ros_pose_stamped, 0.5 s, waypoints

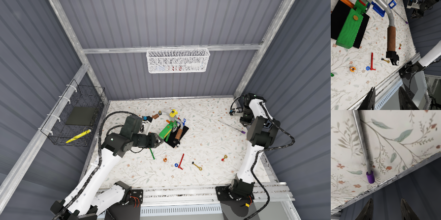R 410 -506 74, -7 -29 -96, 78 -61 12, 39. L 197 102 275, 26 -71 -66, -31 -70 64, 34. Camera -118 74 898, 64 -1 -77, -3 -100 -1
right_pose: {position: {x: 0.4098, y: -0.5061, z: 0.0742}, orientation: {x: 0.892, y: 0.427, z: -0.095, w: 0.115}}
right_gripper: {position: 0.0391}
left_pose: {position: {x: 0.1966, y: 0.1020, z: 0.2748}, orientation: {x: 0.904, y: -0.098, z: 0.184, w: 0.372}}
left_gripper: {position: 0.0340}

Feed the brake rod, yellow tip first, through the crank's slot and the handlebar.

right_pose: {position: {x: 0.3866, y: -0.4944, z: 0.0590}, orientation: {x: 0.887, y: 0.439, z: -0.130, w: 0.064}}
right_gripper: {position: 0.0384}
left_pose: {position: {x: 0.1965, y: 0.1020, z: 0.2747}, orientation: {x: 0.905, y: -0.098, z: 0.183, w: 0.372}}
left_gripper: {position: 0.0345}
